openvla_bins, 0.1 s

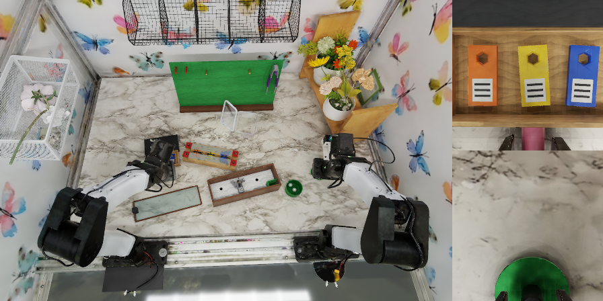R 342 72 944, 3 12 99, 100 8 -4, 37. L -227 78 951, -8 5 100, 99 -15 8, 28. Camera 901, 0 -45 -89

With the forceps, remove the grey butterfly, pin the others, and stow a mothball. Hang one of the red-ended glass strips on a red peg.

127 125 120 126 128 128 102 128 124 120 128 128 128 80
